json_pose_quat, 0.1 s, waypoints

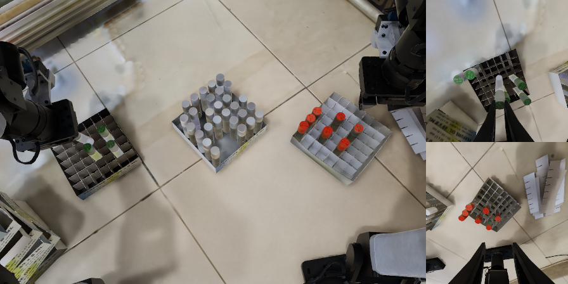R 252 -290 179, 2 -2 -100, -22 -97 1, 45. L 323 258 121, 25 -7 -97, 8 -99 9, 15. Camera 6 0 705, 40 -1 -92, -15 -99 -5
{"right": {"position": [0.252, -0.290, 0.179], "rotation": [0.008, 0.993, -0.113, 0.013], "gripper": 0.045}, "left": {"position": [0.323, 0.258, 0.121], "rotation": [0.042, 0.991, 0.044, 0.123], "gripper": 0.015}}

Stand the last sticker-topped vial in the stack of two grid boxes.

{"right": {"position": [0.253, -0.289, 0.179], "rotation": [0.005, 0.993, -0.113, 0.018]}, "left": {"position": [0.325, 0.260, 0.129], "rotation": [0.044, 0.988, 0.038, 0.145], "gripper": 0.010}}
